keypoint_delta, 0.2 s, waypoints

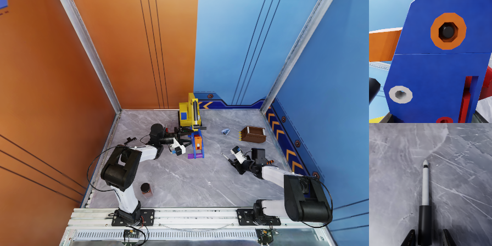R 300 854 414, -40 74 54, 79 -1 61, 29. L 37 656 462, 100 -1 7, 3 97 -26, 71. Camera 874, 0 76 65, 100 0 0

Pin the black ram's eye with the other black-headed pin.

R499503500502500500494501495 L500500500499460510502540489
